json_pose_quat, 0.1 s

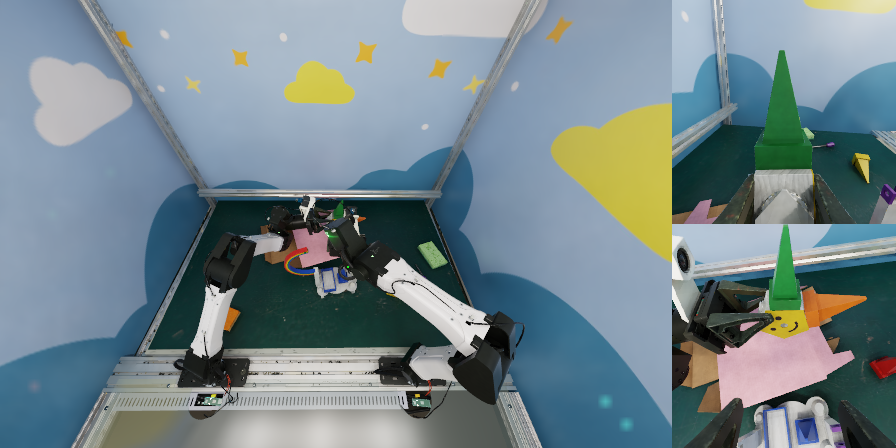R 337 -91 250, 78 9 -62, 2 -99 -13, 64. L 468 -49 198, 5 -99 14, -100 -4 8, 38. Camera -52 -56 800, 63 -2 -78, -1 -100 2
{"right": {"position": [0.337, -0.091, 0.250], "rotation": [0.063, -0.898, 0.021, -0.434], "gripper": 0.064}, "left": {"position": [0.468, -0.049, 0.198], "rotation": [0.541, 0.493, -0.431, 0.528], "gripper": 0.038}}

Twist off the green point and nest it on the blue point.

{"right": {"position": [0.369, -0.086, 0.270], "rotation": [0.073, -0.906, 0.001, -0.417], "gripper": 0.065}, "left": {"position": [0.468, -0.048, 0.201], "rotation": [0.540, 0.490, -0.433, 0.531], "gripper": 0.000}}
